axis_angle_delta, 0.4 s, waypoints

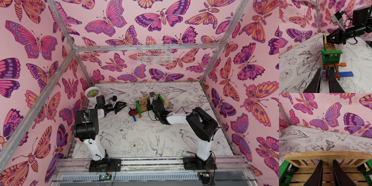R 432 -4 127, 90 31 -30, 32 -95 0, 24. L 385 187 134, 29 -95 -12, -96 -29 0, 19. Camera -125 71 887, 64 0 -77, -2 -100 -2

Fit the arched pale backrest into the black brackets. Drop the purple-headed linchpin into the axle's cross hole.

right position: 0.0 0.0 -0.1; rotation: -0.32 0.95 0.04 12.1; gripper: 0.0
left position: 0.0 0.0 0.0; rotation: 0.26 -0.29 -0.92 0.6; gripper: 1.9
